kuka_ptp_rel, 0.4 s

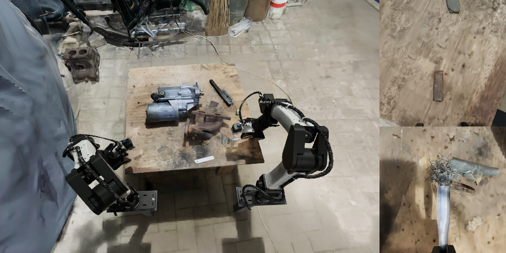R joints -4 92 60 -63 -24 -104, 253 -230 68, -6 42 -91, 99 14 0, 6. L joints 40 76 39 -63 34 106, 176 305 60, 26 -53 -81, -89 -46 1, 28. Camera -142 49 900, 48 -3 -87, -4 -100 1

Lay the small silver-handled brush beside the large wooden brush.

R: PTP_REL {A1 -6.17, A2 6.79, A3 8.65, A4 -0.11, A5 -0.42, A6 3.85}
R: GRIP(0.0)
